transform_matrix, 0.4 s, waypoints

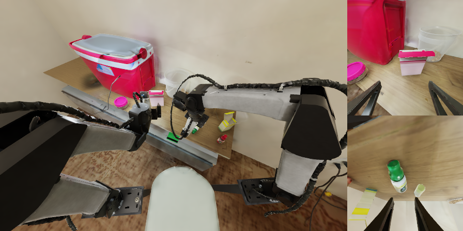R 320 -68 55, 25 -32 -91, 70 71 -6, 41. L 405 195 108, 96 -4 -27, -5 -100 -2, 93. Camera 38 92 511, 58 -5 -81, -5 -100 3
right matrix: -0.666 0.703 0.249 0.320 0.629 0.709 -0.320 -0.068 -0.401 -0.057 -0.914 0.055; gripper: 0.041
left matrix: 0.271 -0.045 0.962 0.405 -0.031 -0.999 -0.038 0.195 0.962 -0.019 -0.272 0.108; gripper: 0.093

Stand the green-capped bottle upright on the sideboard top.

right matrix: -0.702 0.641 0.311 0.312 0.588 0.768 -0.255 -0.065 -0.402 0.004 -0.916 0.066; gripper: 0.042
